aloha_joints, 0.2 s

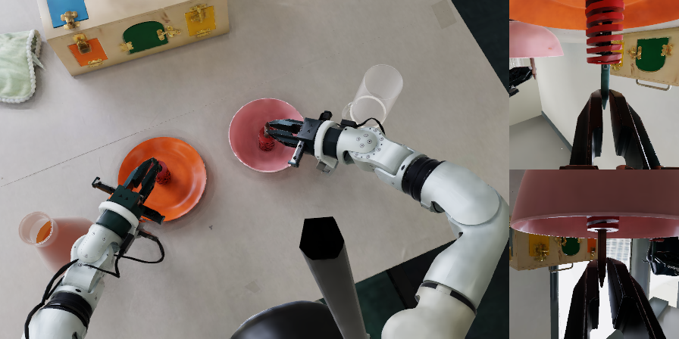R joints -77 -65 96 13 -96 11 -18, 383 -105 87, 61 66 -43, -73 68 1, 7. L joints -66 64 -92 13 97 26 13, 386 102 88, 70 -67 -25, 69 72 1, 7. Camera 82 30 925, 28 -10 -96, -32 -95 0
[-1.152, 1.117, -1.603, 0.224, 1.701, 0.462, 0.225, 0.08, -1.337, -1.135, 1.668, 0.220, -1.675, 0.184, -0.322, 0.08]

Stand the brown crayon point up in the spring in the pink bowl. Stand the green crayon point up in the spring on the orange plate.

[-1.133, 1.109, -1.604, 0.234, 1.693, 0.476, 0.226, 0.41, -1.320, -1.118, 1.672, 0.238, -1.676, 0.195, -0.323, 0.41]
